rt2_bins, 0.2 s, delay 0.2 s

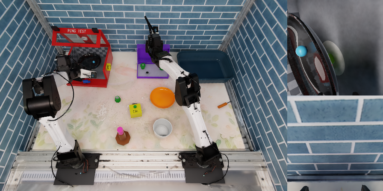R 682 -82 156, 93 0 -36, 0 -100 -1, 54. L 525 353 70, 74 -17 -66, -64 16 -75, 31. Camera -118 -8 833, 51 -1 -86, -1 -100 1

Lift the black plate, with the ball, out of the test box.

0 124 128 139 128 128 128 106 128 128 128 128 128 128 255
